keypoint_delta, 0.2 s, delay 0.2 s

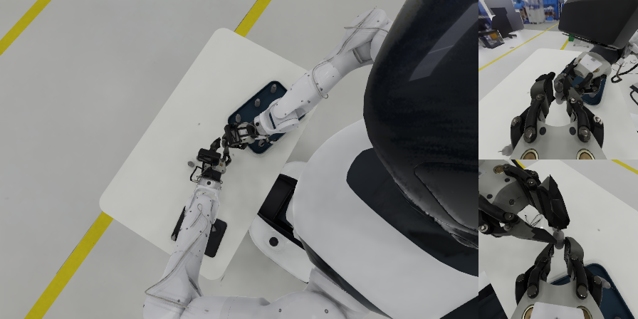R -49 848 218, -81 53 -26, -30 0 95, 20. L -57 798 211, 25 9 96, 97 1 -25, 14. Camera 972, 0 98 18, 100 0 0

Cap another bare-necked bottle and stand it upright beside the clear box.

R500500500494500518506500481 L500503500486500504513500497
